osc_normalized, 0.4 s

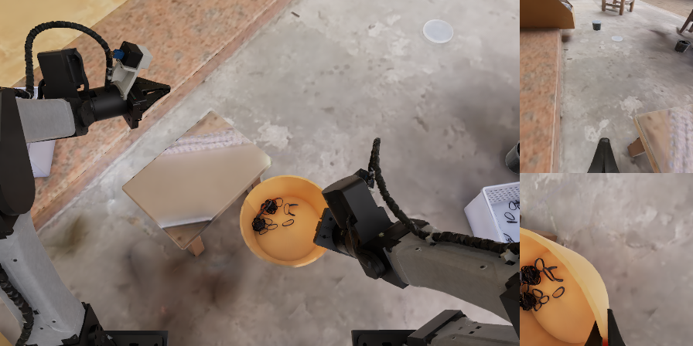R 221 -131 129, 39 18 -90, -25 -92 -29, 3. L 473 185 220, 51 -78 -37, -83 -56 4, 0. Camera 0 -1 862, 42 0 -91, 0 -100 0

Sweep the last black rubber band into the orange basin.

[0.018, 0.162, 0.493, 0.016, -0.005, -0.013, 1.00, 0.000, 0.000, 0.000, 0.000, 0.000, 0.000, 1.00]
